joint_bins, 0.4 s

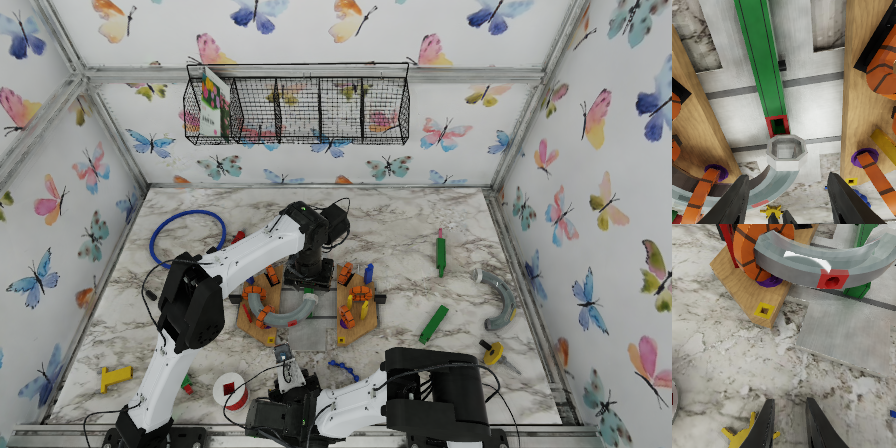R joints 87 107 48 -7 46 55, 139 40 35, 73 25 -63, 34 -94 2, 25. L joints -44 131 120 -80 1 -35, 316 1 100, -2 1 -100, -16 -99 -1, 58. Camera -122 -60 883, 63 0 -78, 0 -100 0

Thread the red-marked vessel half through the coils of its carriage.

128 128 128 128 128 128 70 128 128 129 128 128 128 158
